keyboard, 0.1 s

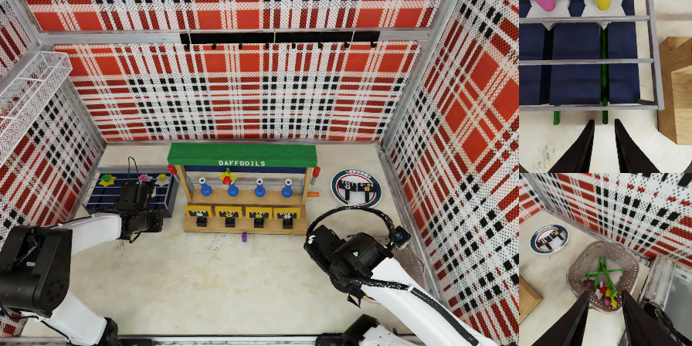R 274 678 286, 64 65 40, 54 -1 -84, 43. L -343 833 499, 0 85 53, 100 1 -2, 29. Camera 877, -1 77 64, 100 1 0

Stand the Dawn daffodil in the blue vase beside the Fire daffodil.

L> f2 w1
